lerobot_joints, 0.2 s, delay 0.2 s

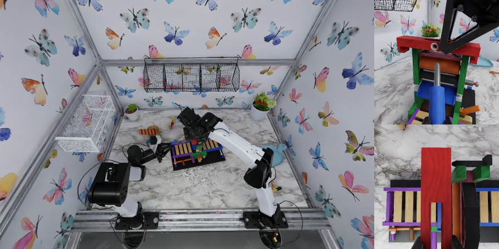R joints 50 122 130 -73 19 35, 351 38 223, 49 11 -86, 20 -98 -1, 24. L joints -2 91 21 73 62 -7, 311 150 181, 45 -89 2, -89 -45 6, 12. Camera -117 68 881, 63 0 -78, -1 -100 0
{"right_j1.pos": 50.4, "right_j2.pos": 121.7, "right_j3.pos": 129.7, "right_j4.pos": -73.4, "right_j5.pos": 18.7, "right_j6.pos": 34.6, "right_grip.pos": 25, "left_j1.pos": -1.9, "left_j2.pos": 91.0, "left_j3.pos": 21.0, "left_j4.pos": 73.5, "left_j5.pos": 61.6, "left_j6.pos": -6.8, "left_grip.pos": 13}

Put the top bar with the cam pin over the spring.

{"right_j1.pos": 50.4, "right_j2.pos": 122.4, "right_j3.pos": 130.5, "right_j4.pos": -74.0, "right_j5.pos": 18.6, "right_j6.pos": 34.7, "right_grip.pos": 0, "left_j1.pos": -1.9, "left_j2.pos": 91.0, "left_j3.pos": 21.0, "left_j4.pos": 73.5, "left_j5.pos": 61.6, "left_j6.pos": -6.8, "left_grip.pos": 0}
